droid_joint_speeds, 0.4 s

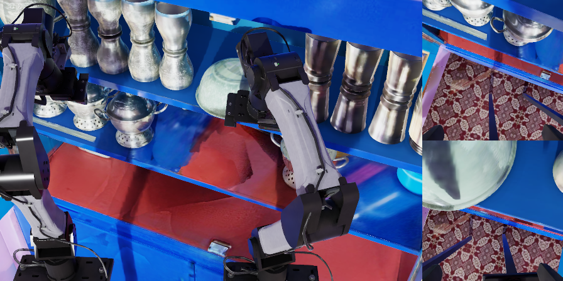R joints 20 58 86 -89 9 23, 185 -189 302, 50 1 -87, -8 -99 -6, 92. L joints 7 74 90 -80 7 6, 274 246 282, 43 -5 -90, -2 -100 5, 92. Camera -654 -126 1013, 74 3 -67, 4 -100 0

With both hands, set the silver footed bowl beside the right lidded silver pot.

[-0.48, -0.39, -0.33, 0.20, -0.26, -0.13, 0.00, -0.36, -0.24, -0.47, 0.34, -0.07, -0.41, 0.00]
